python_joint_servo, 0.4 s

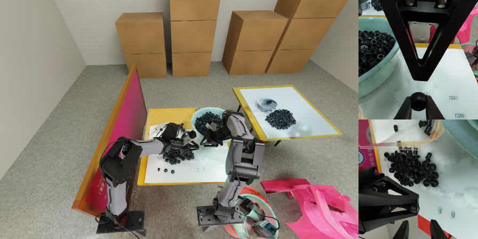R joints -13 100 79 -75 -37 -12, 312 -193 140, 6 62 -78, -3 -78 -62, 27. L joints -37 111 64 11 47 27, 313 -153 113, 1 -91 -41, -100 -2 1, 18. Camera -130 -35 831, 67 -4 -74, -6 -100 0
right.servo_j([-0.231, 1.742, 1.382, -1.301, -0.652, -0.206])
right.gripper.move(0.027)
left.servo_j([-0.639, 1.937, 1.124, 0.199, 0.812, 0.465])
left.gripper.move(0.018)

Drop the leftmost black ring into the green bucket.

right.servo_j([-0.221, 1.744, 1.383, -1.297, -0.664, -0.217])
right.gripper.move(0.028)
left.servo_j([-0.642, 1.940, 1.130, 0.203, 0.820, 0.464])
left.gripper.move(0.000)
